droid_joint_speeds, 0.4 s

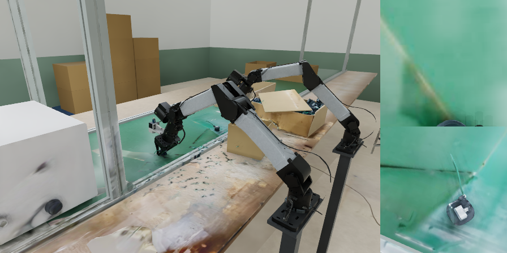R joints 24 137 124 -43 -1 -1, 549 -63 115, 50 25 -83, 43 -90 -1, 75. L joints 3 143 115 -33 0 0, 592 341 17, 48 2 -88, 5 -100 0, 39. Camera -184 967 513, 65 -67 -36, -72 -69 0

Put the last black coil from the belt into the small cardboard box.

[-0.03, 0.19, 0.08, 0.05, 0.01, 0.01, 0.20, 0.00, -0.25, -0.15, -0.09, 0.00, 0.00, 0.76]
